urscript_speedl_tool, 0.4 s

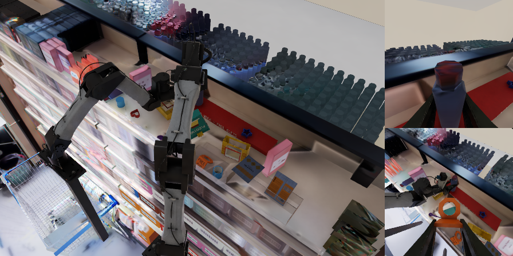R -4 687 815, -1 67 74, 100 0 1, 43. L 27 895 1027, 90 7 43, 43 0 -90, 42. Camera 1023, 0 75 66, 100 0 0

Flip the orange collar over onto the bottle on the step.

speedl(in_tool([0.000, 0.000, 0.000, 0.00, 0.00, 0.00]), a=5) # right
rq_move(255) # right
speedl(in_tool([0.002, 0.000, 0.000, -0.01, 0.01, -0.02]), a=5) # left
rq_move(82) # left
